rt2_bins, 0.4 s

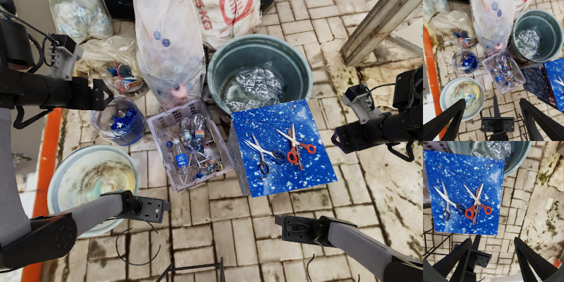R 269 -320 194, 23 5 -97, 40 -92 5, 75. L 273 353 297, 46 -2 -89, 2 -100 3, 92. Camera 55 0 713, 29 9 -95, 12 -99 -6

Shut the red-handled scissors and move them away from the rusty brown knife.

0 128 142 68 125 162 191 85 128 128 128 128 128 128 0
